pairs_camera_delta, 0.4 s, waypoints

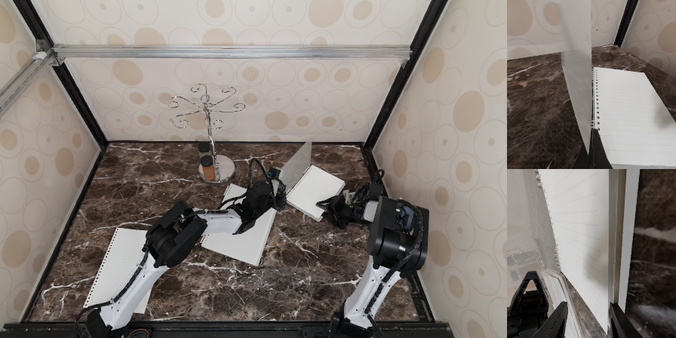R 243 142 996, -62 -1 78, 42 84 34, 42. L 107 68 1017, 62 -37 70, 78 36 -50, 2. Camera 886, 1 -64 -77

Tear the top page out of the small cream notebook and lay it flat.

R: position x=-7 y=-9 z=+2 rotation rx=+5.3 ry=-0.8 rz=+6.5 grip=-1 | L: position x=+1 y=+1 z=-1 rotation rx=+0.0 ry=-0.1 rz=-0.2 grip=-2
